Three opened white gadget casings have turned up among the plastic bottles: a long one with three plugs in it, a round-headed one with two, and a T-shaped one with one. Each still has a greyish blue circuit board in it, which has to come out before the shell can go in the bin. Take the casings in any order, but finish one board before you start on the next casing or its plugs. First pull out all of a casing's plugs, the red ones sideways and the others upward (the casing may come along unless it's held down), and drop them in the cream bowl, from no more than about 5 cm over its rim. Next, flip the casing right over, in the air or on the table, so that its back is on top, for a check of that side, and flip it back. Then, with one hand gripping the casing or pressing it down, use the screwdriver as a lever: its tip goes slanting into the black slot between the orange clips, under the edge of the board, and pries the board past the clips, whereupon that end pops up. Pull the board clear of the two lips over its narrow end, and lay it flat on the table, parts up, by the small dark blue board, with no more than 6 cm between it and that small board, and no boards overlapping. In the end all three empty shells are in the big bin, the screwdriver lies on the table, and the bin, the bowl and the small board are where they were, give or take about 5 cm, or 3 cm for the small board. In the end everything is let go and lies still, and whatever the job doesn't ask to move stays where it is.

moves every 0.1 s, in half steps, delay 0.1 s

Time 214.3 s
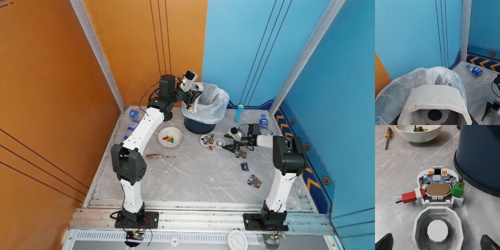C550 R562707387412540526530502596086 L515623409575516564563510423054

L503370562545480458490
L511384564544478457490
L517388562544478457490
L523378556547480455490
L526380554548480456490
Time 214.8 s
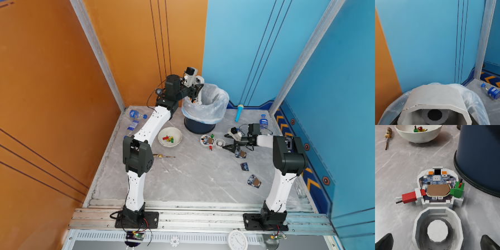C550 R562707387412540527530501596086 L518624425568502573573504432054

L521386553546478456490
L514388545543480459490
L505412532534482467490
L502438518526486477490
L494432501525488483490
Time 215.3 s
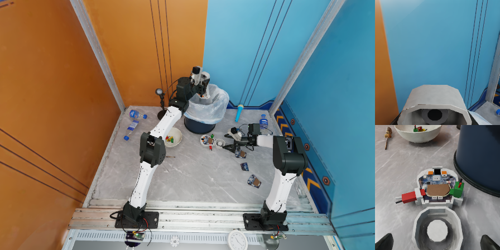C550 R562707387412540527530501595086 L527628439560490579580498439054

L495440496523492488490
L496446493521494492490
L498452492517496494490
L498452492517496494490
L500462493514496496490
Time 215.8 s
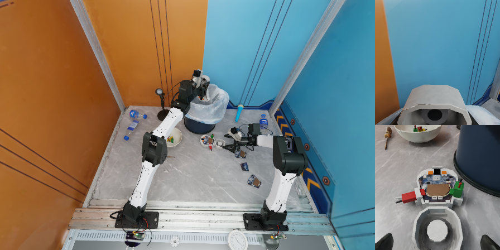C550 R562707387413540527530501595086 L527634442558493581581496442054

L501468494514498496490
L502472496513498499490
L502470496515498498490
L502466496515498498490
L501460494517498497490
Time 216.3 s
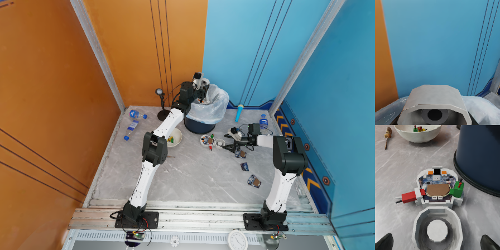C550 R562707387413540527530501595086 L528640442558498582581496442054

L501456494517498497490
L502456496517498497490
L502456496517498497490
L502452496518498496490
L501442494520498495490
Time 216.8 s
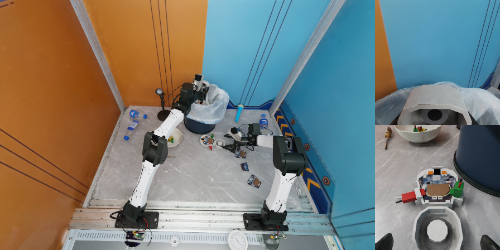C550 R562707387413540527530501595086 L528644443558503582582495442054

L500434493524498493490
L500430493524498493490
L500430493524498493490
L500428493525498492490
L500428493524498493490
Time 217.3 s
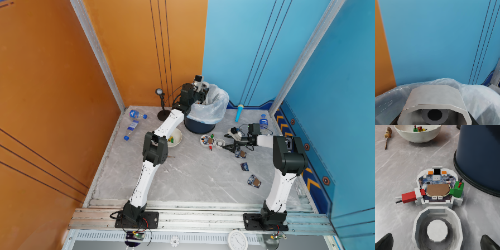C550 R562707387413540527530501595086 L528646443558504582582495442054

L497432495524498493490
L494438494519498493490
L494446494516498492490
L495458496511500495490
L495468496507500496490
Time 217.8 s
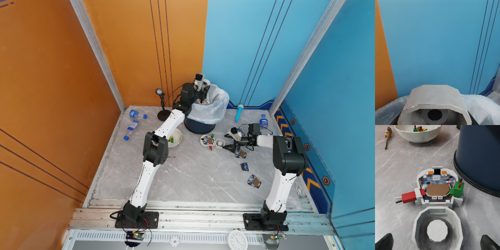C550 R562707387413540527530501595086 L529641443557497582582498443054

L497478495
L498494497
hold
hold
hold
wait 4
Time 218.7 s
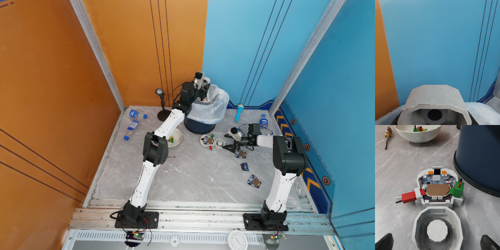C550 R562707387413540527530501595086 L529637442557493582582499443054

hold
L499494498
L499492498
L499492498
L499492498
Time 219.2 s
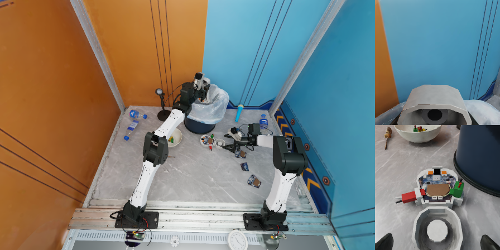C550 R562707387413540527530501595086 L529639443557494582582499443054

L499490498
L499490498
L499492498
L499492498
L499494498
L500494500
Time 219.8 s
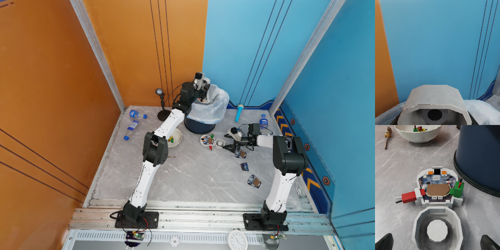C550 R562707387413540527530501595086 L529638442557494582582499443054

hold
hold
hold
hold
hold
L501504502
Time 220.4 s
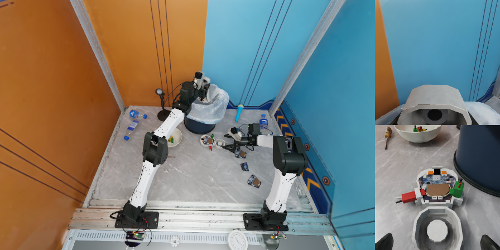C550 R562707387413540527530501595086 L528637442557494582582499443054

L501506502
L501508502
L501508502
R490516504500498500500 L501508502498500501540
R481532507 L501508502498500501540
R476542510500496500500 L501508502498500501532
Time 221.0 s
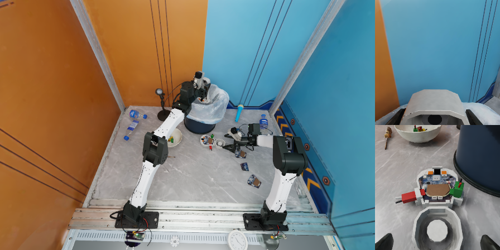C550 R561707387412540527530501596086 L528636442557493582582499443076

R473554510 L501510502
R481556507493500500500 L488492481
R486546508 L479474461
R491536508 L470456443
R491534505 L463446429
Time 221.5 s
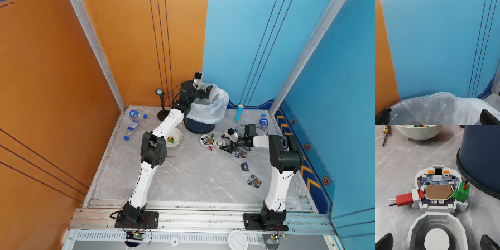C550 R558711388412540526528499596086 L527636439557496582582498443092

R492538502 L462458423
R494538499493500500500 L465486432
R496536498493500500500 L468508437
R496534498493500500500 L468522440
R496532498494500499500 L468528440
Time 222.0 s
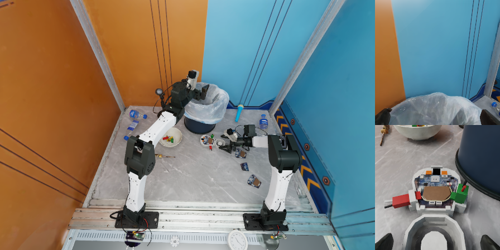C550 R557711389412540526528499596086 L519624423557492582582499443092

R496532498494500499500 L475520459
R497526499 L478514464
R498514501 L479518470
L482532474
L483532480
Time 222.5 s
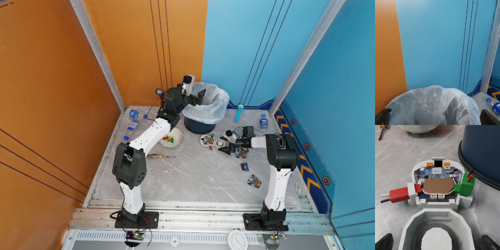C550 R557716388412541525528501596086 L514623412557491582582499443092

L485530483
L487532487
L489534490495500503500
L490534492495502503500
L490534492495502503500
